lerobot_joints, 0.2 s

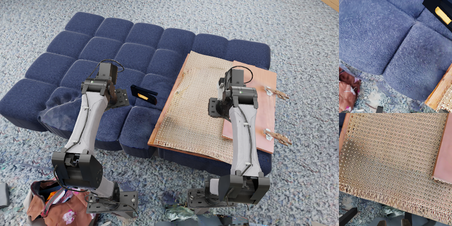R joints -7 75 87 -80 -6 1, 273 -221 279, 39 7 -92, -8 -99 -11, 15. L joints -7 87 90 -69 -7 -20, 347 194 251, 41 9 -91, 24 -97 2, 83. Camera -156 -9 963, 53 -4 -85, -4 -100 1
{"right_j1.pos": -7.1, "right_j2.pos": 74.6, "right_j3.pos": 87.3, "right_j4.pos": -79.7, "right_j5.pos": -6.3, "right_j6.pos": 0.5, "right_grip.pos": 16, "left_j1.pos": -6.9, "left_j2.pos": 86.7, "left_j3.pos": 90.1, "left_j4.pos": -69.2, "left_j5.pos": -7.0, "left_j6.pos": -19.7, "left_grip.pos": 90}

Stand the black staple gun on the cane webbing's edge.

{"right_j1.pos": -2.6, "right_j2.pos": 72.5, "right_j3.pos": 80.0, "right_j4.pos": -72.8, "right_j5.pos": -10.5, "right_j6.pos": 11.6, "right_grip.pos": 17, "left_j1.pos": -13.5, "left_j2.pos": 101.3, "left_j3.pos": 96.1, "left_j4.pos": -63.4, "left_j5.pos": -16.1, "left_j6.pos": -45.0, "left_grip.pos": 76}
